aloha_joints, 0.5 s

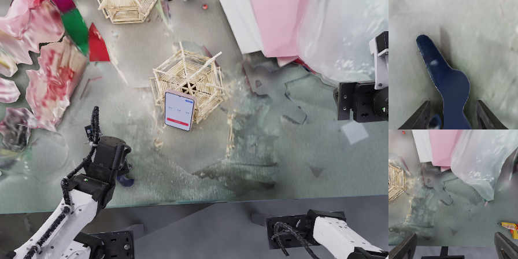R joints -13 76 99 -83 -5 -12, 274 -329 327, 49 -3 -87, -1 -100 3, 94. L joints -23 74 23 -16 -17 -33, 241 232 17, 46 12 -88, 25 -97 -1, 56. Camera 97 9 948, 21 -2 -98, -9 -100 0
[-0.400, 1.283, 0.399, -0.277, -0.299, -0.583, 0.59, -0.227, 1.329, 1.721, -1.454, -0.086, -0.204, 1.00]

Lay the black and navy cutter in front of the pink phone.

[-0.401, 1.283, 0.399, -0.275, -0.306, -0.591, 0.17, -0.227, 1.329, 1.721, -1.454, -0.086, -0.204, 1.00]
